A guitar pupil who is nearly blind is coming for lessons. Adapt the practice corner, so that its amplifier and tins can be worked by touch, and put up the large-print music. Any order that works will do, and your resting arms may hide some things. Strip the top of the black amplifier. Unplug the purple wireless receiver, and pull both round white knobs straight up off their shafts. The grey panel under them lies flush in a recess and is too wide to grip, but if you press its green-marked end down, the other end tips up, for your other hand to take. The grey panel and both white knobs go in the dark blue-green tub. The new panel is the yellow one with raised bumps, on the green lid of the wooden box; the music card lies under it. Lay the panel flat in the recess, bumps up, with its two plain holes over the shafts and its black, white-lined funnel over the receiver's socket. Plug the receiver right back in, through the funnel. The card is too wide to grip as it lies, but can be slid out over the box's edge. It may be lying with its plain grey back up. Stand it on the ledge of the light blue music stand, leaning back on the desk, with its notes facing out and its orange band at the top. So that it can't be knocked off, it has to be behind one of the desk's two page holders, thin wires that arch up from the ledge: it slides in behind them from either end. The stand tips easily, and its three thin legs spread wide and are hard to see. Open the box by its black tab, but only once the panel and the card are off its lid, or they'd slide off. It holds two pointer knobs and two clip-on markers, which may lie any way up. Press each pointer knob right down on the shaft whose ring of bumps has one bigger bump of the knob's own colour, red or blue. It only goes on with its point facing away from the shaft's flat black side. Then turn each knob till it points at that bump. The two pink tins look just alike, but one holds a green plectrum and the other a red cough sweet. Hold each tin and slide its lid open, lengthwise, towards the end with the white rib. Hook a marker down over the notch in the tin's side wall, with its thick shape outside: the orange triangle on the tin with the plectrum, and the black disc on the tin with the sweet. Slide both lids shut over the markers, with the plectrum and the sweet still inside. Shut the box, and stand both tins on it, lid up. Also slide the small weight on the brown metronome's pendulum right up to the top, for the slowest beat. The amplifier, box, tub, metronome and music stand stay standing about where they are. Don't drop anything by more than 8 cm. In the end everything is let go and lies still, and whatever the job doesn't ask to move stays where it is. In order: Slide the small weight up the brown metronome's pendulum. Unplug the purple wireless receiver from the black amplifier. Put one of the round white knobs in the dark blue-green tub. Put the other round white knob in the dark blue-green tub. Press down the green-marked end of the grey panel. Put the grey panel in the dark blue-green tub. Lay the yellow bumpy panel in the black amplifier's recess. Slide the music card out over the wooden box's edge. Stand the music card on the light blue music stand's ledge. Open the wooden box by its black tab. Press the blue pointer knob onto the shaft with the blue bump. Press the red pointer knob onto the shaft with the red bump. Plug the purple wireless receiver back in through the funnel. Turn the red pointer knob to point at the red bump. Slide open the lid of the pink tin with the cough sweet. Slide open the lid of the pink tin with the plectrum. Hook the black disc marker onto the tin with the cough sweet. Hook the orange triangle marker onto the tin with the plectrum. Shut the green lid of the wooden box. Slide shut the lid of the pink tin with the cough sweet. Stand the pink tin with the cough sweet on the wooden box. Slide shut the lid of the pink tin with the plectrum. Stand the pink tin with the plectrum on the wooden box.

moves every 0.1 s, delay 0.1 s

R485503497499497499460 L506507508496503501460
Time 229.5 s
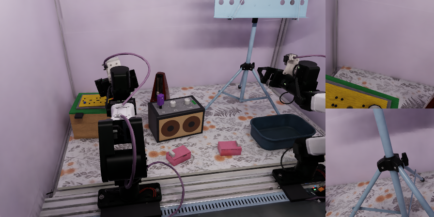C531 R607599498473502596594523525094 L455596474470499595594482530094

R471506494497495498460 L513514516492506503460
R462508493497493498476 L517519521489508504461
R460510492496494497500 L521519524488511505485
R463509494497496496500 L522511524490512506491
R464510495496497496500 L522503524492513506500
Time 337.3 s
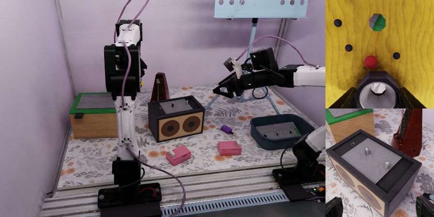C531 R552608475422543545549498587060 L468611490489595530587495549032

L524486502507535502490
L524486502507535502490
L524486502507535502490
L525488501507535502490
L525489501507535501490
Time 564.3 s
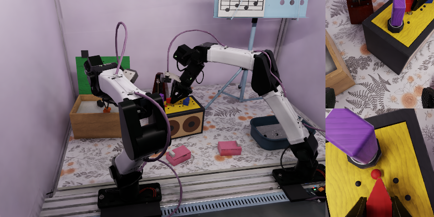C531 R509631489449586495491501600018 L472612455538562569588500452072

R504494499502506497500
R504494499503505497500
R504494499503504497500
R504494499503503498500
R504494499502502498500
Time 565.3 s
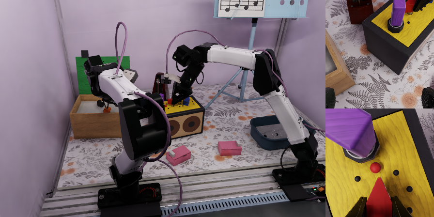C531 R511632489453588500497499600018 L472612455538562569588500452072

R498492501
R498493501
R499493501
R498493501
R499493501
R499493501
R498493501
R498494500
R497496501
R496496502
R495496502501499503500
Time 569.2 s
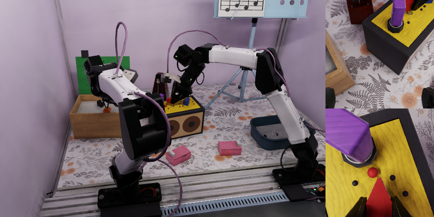C531 R510631489449586501496496600018 L472612455538562569588500452072

R504526499498501497500
R505527499497501496500
R504527498497501495500
R505527497496501494500
R506525497496502494500
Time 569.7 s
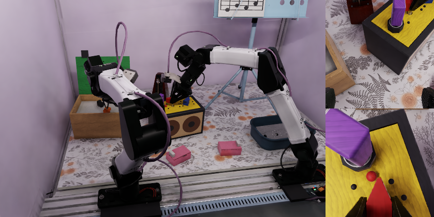C531 R509631490446584502496495600018 L472612455538562569588500452072

R507521497496502494500
R507521497496502494500
R507518497496502494500
R507515498496502494500
R507514498496502494500
R507514497496501494500
R506514498497501494500
R505515498497501494500
R504516499497502495500
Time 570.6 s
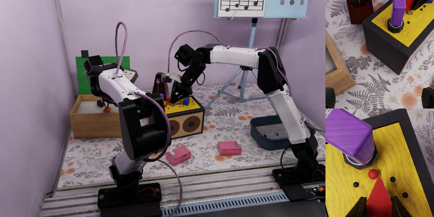C531 R510631489447585502496495600018 L472612455538562569588500452072

R504517499497502495500
R504517500497502495500
R504517500497501495500
R503515501498502496500
R502512501499501497500
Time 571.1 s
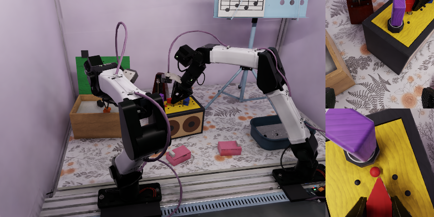C531 R510631489448586501496497600018 L472612455538562569588500452072

R502512500499501497500
R503512501499501497500
R503512501499501497500
R502509501
R501507500499500498500
R500505500
R500503500500500500500
R501503500
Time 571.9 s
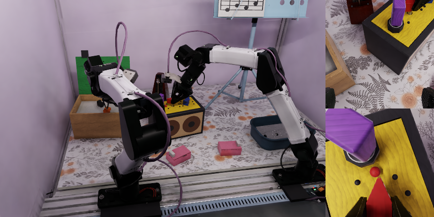C531 R510631489449586500496497600018 L472612455538562569588500452072

R503503499
R504504499
R505504498
R506504497
R507504496
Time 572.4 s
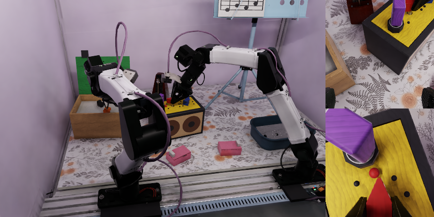C531 R510631489448585501496496600018 L472612455538562569588500452072

R505506496
R503507497498499498500
R502510497498500497500
R502513498498500496500
R502513498498500496500
R502515499498500496500
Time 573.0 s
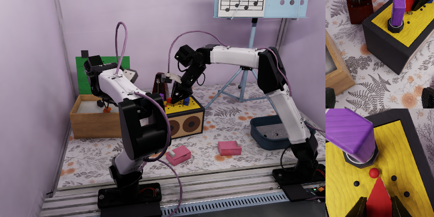C531 R510631489447585501496496600018 L472612455538562569588500452072

R503519499499501496500
R503520499499501495500
R503523499498501496500
R503525498498500496500
R503527498498500496500
R505527498498500495500
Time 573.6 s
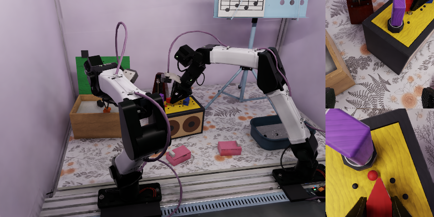C531 R509631489447585502496496600018 L472612455538562569588500452072

R506527497498500494500
R506524497498500494500
R506521497497501494500
R506521497497501494500
R506518497497500494500
R506515497498500494500
R506514497498500494500
R506514497498500494500
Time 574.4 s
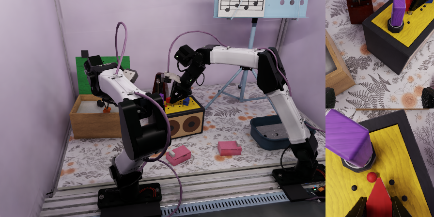C531 R509631489446584502496496600018 L472612455538562569588500452072

R506514497498500494500
R506514497498500494500
R506514497498500494500
R506514497498500495500
R506514497498500495500
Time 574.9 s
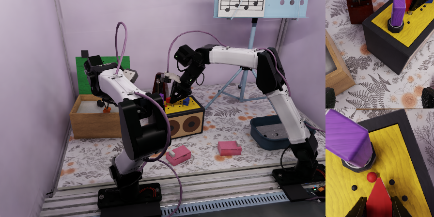C531 R509631489447585501496496600018 L472612455538562569588500452072

R506514497498500495500
R506514497498500495500
R505510498498500495500
R504505499498500495500
R502500499498500495500
R501496500499500496500
R504495498
R508495495500500500500
